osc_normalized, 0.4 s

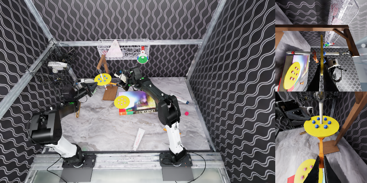R 456 74 231, 26 86 -45, 96 -29 -1, 12. L 445 227 251, 71 -70 0, 1 1 100, 5. Camera -126 -70 867, 63 0 -78, -1 -100 -1

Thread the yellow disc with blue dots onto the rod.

[0.008, 0.018, -0.002, 0.016, -0.009, 0.005, 1.00, 0.000, 0.000, 0.000, 0.000, 0.000, 0.000, 1.00]
